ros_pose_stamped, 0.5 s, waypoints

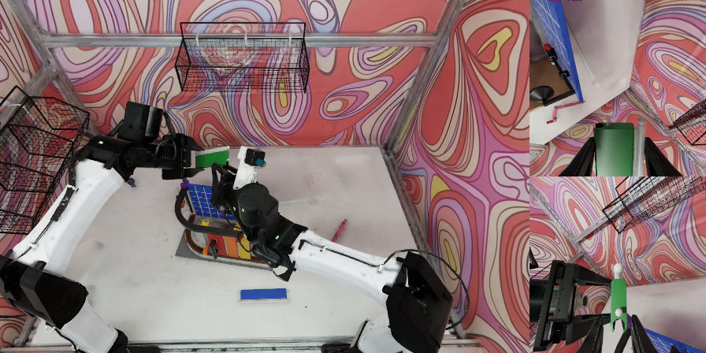R 341 40 345, 88 48 1, 41 -73 -55, 22. L 395 101 319, 51 -54 -68, 80 1 60, 43. Camera -120 -59 872, 64 -1 -77, -1 -100 0
right_pose: {position: {x: 0.3406, y: 0.0396, z: 0.3454}, orientation: {x: -0.702, y: 0.028, z: -0.608, w: 0.369}}
right_gripper: {position: 0.0225}
left_pose: {position: {x: 0.3950, y: 0.1011, z: 0.3188}, orientation: {x: 0.705, y: 0.584, z: 0.026, w: 0.402}}
left_gripper: {position: 0.0429}

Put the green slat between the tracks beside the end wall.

right_pose: {position: {x: 0.3676, y: 0.0544, z: 0.3472}, orientation: {x: -0.701, y: 0.028, z: -0.607, w: 0.375}}
right_gripper: {position: 0.0229}
left_pose: {position: {x: 0.3951, y: 0.1017, z: 0.3183}, orientation: {x: 0.705, y: 0.585, z: 0.027, w: 0.400}}
left_gripper: {position: 0.0000}
